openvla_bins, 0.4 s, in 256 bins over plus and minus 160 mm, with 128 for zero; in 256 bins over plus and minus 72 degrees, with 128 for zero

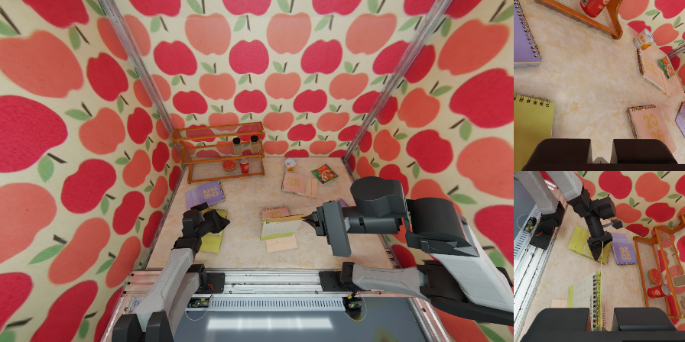R 142 137 441, -77 22 60, -12 -97 20, 1. L -141 252 741, 53 -23 82, 76 -30 -57, 0. Camera 799, -1 -65 -76

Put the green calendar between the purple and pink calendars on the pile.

128 128 128 128 128 128 0 128 128 128 128 128 128 0
